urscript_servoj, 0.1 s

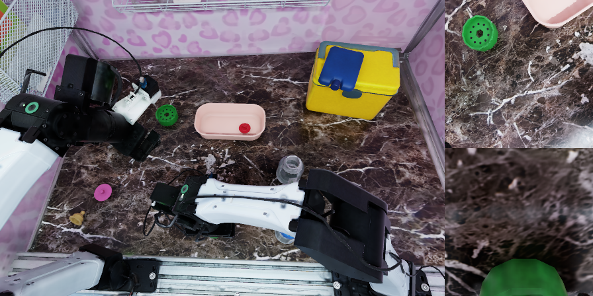R joints 73 124 89 -56 0 73, 118 75 21, -1 -2 -100, -1 -100 2, 67. L joints -16 71 70 -60 -1 23, 287 225 223, 46 -12 -88, -57 -80 -19, 91. Camera -4 -8 699, 46 9 -88, 4 -100 -8
servoj([1.2707, 2.1567, 1.5582, -0.9851, 0.0047, 1.2766]) # right
rq_move(70) # right
servoj([-0.2720, 1.2380, 1.2251, -1.0461, -0.0121, 0.3976]) # left
rq_move(5) # left

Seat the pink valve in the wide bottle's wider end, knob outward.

servoj([1.2716, 2.1217, 1.5926, -1.0510, 0.0101, 1.2710]) # right
rq_move(0) # right
servoj([-0.1836, 1.2285, 1.1804, -1.0652, 0.0332, 0.4934]) # left
rq_move(118) # left
